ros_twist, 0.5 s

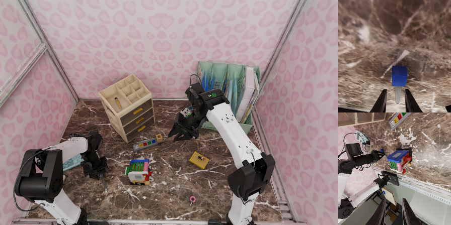R 287 -62 286, -13 64 -76, -24 -76 -60, 28. L 224 285 24, -21 -8 -97, 44 -90 -2, 28. Camera -103 -57 912, 63 2 -77, 1 -100 -1

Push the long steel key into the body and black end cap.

right_twist: {linear: {x: 0.001, y: 0.000, z: 0.000}, angular: {x: 0.00, y: 0.00, z: 0.00}}
right_gripper: {position: 0.027}
left_twist: {linear: {x: 0.000, y: 0.000, z: -0.001}, angular: {x: 0.00, y: 0.00, z: 0.00}}
left_gripper: {position: 0.027}
